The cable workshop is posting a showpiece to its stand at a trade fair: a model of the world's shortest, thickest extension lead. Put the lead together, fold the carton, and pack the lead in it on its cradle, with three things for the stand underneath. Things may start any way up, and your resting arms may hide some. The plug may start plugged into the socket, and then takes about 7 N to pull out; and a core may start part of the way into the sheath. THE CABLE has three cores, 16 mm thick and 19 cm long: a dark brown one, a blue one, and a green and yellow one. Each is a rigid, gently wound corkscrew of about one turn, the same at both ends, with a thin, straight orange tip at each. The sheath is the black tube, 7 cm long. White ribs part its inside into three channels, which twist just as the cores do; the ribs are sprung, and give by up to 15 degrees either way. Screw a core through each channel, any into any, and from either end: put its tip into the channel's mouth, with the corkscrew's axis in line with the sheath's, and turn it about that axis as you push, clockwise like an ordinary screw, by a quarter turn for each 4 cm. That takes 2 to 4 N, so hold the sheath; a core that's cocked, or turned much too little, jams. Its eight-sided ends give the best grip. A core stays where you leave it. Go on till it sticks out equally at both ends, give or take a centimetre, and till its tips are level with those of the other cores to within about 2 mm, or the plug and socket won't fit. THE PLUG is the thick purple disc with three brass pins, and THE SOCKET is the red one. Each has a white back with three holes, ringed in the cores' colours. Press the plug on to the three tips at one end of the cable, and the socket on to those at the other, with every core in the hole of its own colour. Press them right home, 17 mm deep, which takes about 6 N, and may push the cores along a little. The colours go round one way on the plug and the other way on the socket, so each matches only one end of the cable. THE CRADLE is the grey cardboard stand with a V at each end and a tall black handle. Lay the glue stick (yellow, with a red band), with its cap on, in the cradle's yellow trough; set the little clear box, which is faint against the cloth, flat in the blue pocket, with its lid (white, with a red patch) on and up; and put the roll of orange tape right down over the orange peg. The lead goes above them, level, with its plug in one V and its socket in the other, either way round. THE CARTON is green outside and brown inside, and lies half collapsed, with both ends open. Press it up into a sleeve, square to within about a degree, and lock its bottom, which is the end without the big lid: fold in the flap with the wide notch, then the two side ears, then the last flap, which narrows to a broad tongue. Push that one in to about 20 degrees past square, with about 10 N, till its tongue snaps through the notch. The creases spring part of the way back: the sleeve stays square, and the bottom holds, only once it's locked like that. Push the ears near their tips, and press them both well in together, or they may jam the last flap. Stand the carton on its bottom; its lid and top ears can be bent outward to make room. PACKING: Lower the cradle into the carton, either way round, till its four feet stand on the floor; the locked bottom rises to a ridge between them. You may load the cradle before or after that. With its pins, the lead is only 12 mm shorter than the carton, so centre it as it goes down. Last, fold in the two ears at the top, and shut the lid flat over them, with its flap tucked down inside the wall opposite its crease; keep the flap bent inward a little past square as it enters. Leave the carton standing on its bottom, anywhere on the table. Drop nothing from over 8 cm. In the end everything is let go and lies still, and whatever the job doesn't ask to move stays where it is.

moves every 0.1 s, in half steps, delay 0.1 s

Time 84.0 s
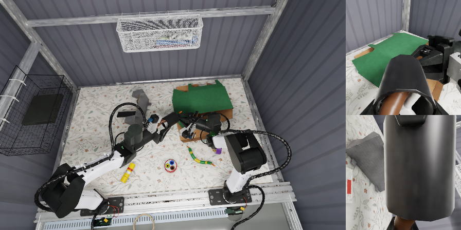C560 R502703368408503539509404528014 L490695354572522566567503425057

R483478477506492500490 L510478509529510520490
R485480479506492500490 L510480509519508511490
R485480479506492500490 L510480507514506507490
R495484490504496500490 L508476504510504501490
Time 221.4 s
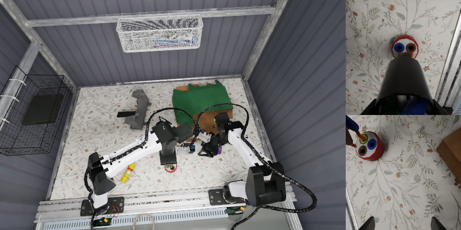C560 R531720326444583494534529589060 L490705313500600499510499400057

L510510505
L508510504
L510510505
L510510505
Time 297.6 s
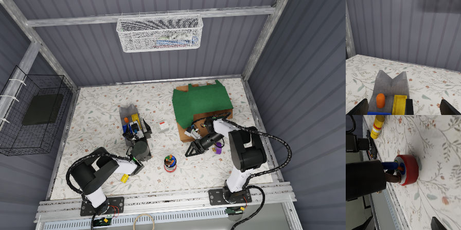C560 R515724321424551460539586534061 L448700361467496594594495533079

L498432502490502503500
L494454508484504505500
L485482509478502505500
L480498509476502503500
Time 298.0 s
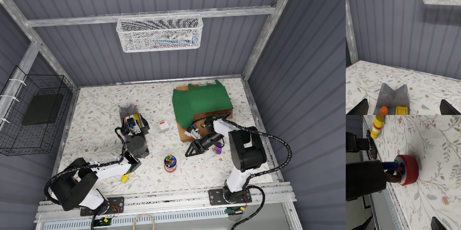C560 R515724321424551460539586534061 L446689361466500594594496534079

L476508503474502501500
L474508499474502497500
L470508492474500493500
L467508488474498491500
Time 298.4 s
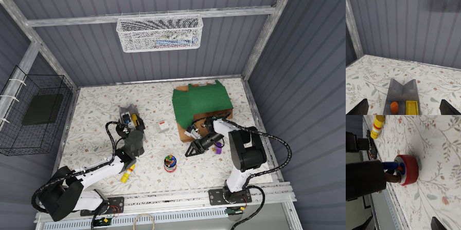C560 R515724321424551460539586534061 L440691360465512593594501535079

L461516482471496488500
L457522478471494486500
L456530470469492484500
L454536462467492482500
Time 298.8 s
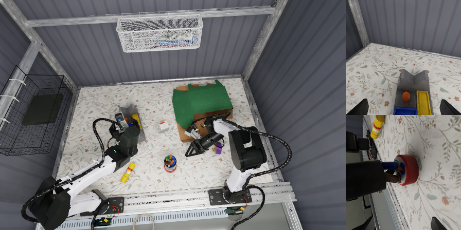C560 R515724321424551460539586534061 L433694357462527589592501539079

L452544451465488478500
L451546445465486476500
L466534456473488481500
L470540452473488483500
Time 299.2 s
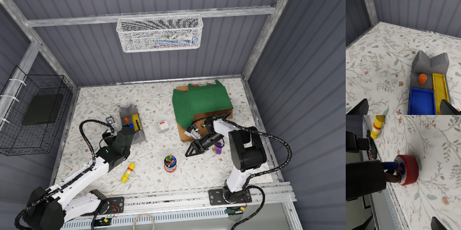C560 R515724321424551460539586534061 L424702350460545580589500545079

L473544450475486483500
L469544446475484483500
L467548440475480481500
L467556432473478481500
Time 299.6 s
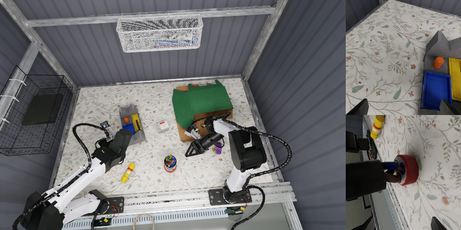C560 R515724321424551460539586534061 L420708343459557571586499551079

L469558432473480483500
L470562426471478482500
L472562422473476481500
L476556429475478483500
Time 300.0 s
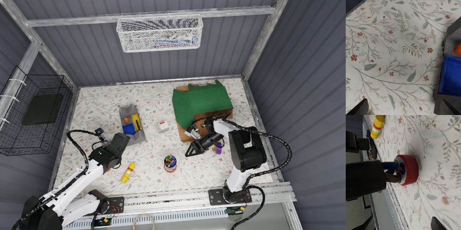C560 R515724321424551460539586534061 L416716333458569559580498560079

L478558423475478483500
L480558421475476483500
L482556423477476485500
L484552427479476487500
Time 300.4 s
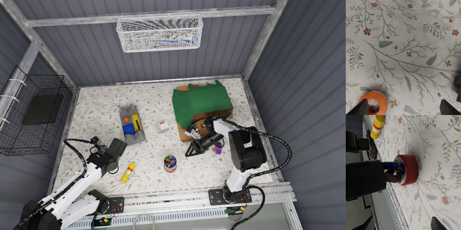C560 R515724321424551460539586534061 L413724323459579546573497569079

L485546435481480489500
L487538441484482491500
L489532449486484493500
L490524459488488495500
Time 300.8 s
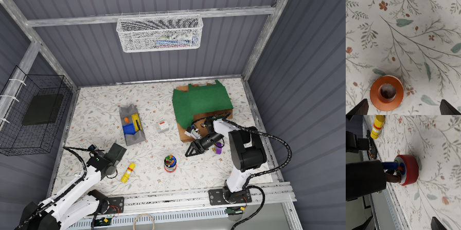C560 R515724321424551460539586534061 L412730316461584538566497575079

L492520466488490497500
L492518468488492499500
L492516470490494499500
L490516467490494499500
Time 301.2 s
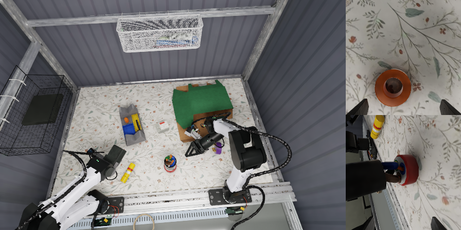C560 R515724321424551460539586534061 L412732313462586535563497578079

L489514471490496501500
L491510478490496501500
L491508482492498504500
L493504488494498506500
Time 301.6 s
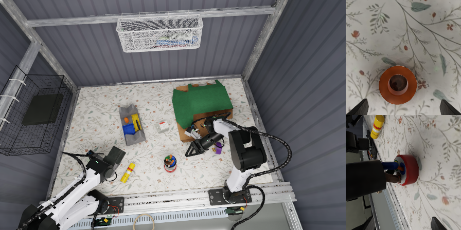C560 R515724321424551460539586534061 L412733312463587534562496578079

L492502492494500508500
L492502492494500508500
L492502494496500508500
L492500494496500506500
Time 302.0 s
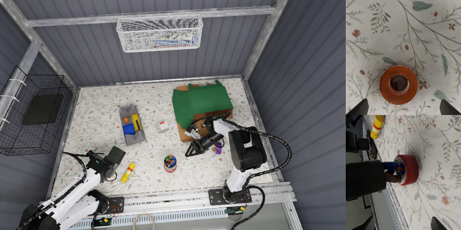C560 R515724321424551460539586534061 L412734311463587533562497579079

L492500494496500506500
L492500494496500506500
L494500494496500506500
L494500494496500506500
L494500494496500506500
L494500494496500506500
L494500494496500506500
L492498494496500506500
L492496496
L494496498
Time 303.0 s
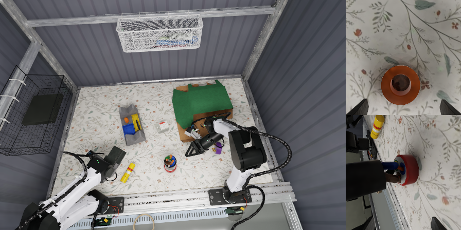C560 R515724321424551460539586534061 L411734311462587531561499579079

L496496500
L496496500
L496496500
L496496500
L496496500
L496496500
L496496500
L496496500
L496496502
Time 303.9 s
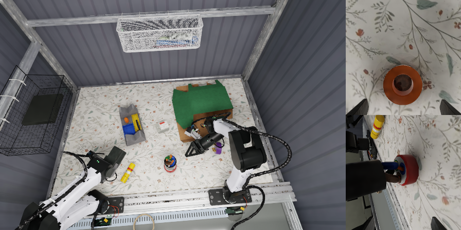C560 R515724321424551460539586534061 L411734310461587531561500579079

L498496502
L500496502
L500496502
L499498512504490500500
L499500522508480500500
L497510524508468500500
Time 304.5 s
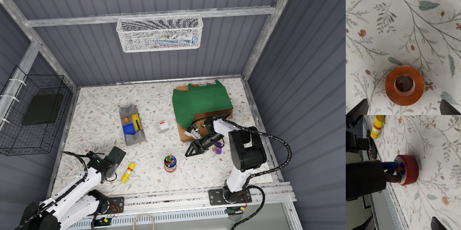C560 R515724321424551460539586534061 L410734310459586529559500581079

L497518526510462499500
L491524520508468498500
L489520513508480498500
L489518511508490498500
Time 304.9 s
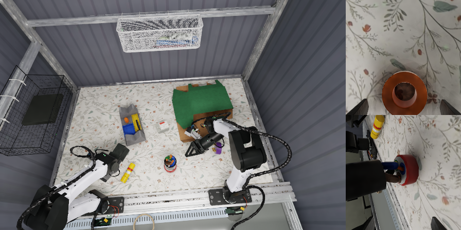C560 R515724321424551460539586534061 L409739312454586522546502589079

L488518503504494500500
L486524495
L488520493
L488518497
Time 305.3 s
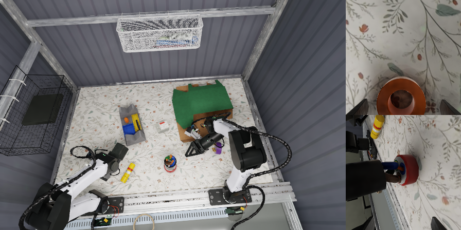C560 R515724321424551460539586534061 L408741313454586522544500590079

L488518499
L490516499
L492512498
L496506498498502500500
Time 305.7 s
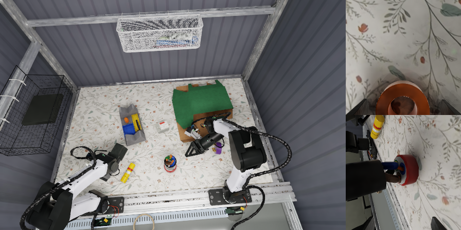C560 R515724321424551460539586534061 L407742313454586523543499590079

L498502496
L498502496
L498502496
L498502496
L498502496
L498502496
L498502496
L500502496
L500502496
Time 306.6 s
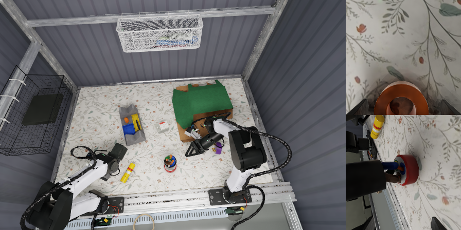C560 R515724321424551460539586534061 L407742313454586523543499590079

L498502496
L500502496
L500502496
L500502496
L500502496
L500502496498500498495
L500502496498500498495
L500502496500500498494
L500502496500500498494
